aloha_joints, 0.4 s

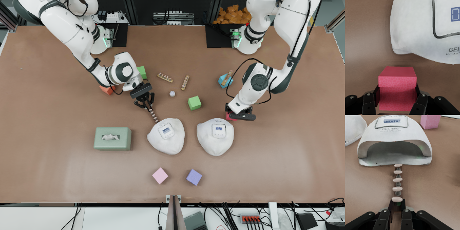R joints -3 34 38 -126 -146 155 135, 478 -138 29, 60 36 -71, 51 -86 -1, 17. L joints -6 18 -13 -129 10 147 -18, 519 358 72, 2 2 -100, -16 -99 -2, 59. Camera 872 2 1065, -32 0 -95, 0 100 0
[-0.097, 0.313, -0.227, -2.247, 0.183, 2.558, -0.322, 0.66, -0.050, 0.602, 0.664, -2.201, -2.556, 2.702, 2.352, 0.19]

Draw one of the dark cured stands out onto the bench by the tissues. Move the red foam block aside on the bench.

[-0.041, 0.277, -0.229, -2.278, 0.138, 2.546, -0.233, 0.21, -0.176, 0.477, 0.724, -2.368, -2.548, 2.603, 2.467, 0.00]
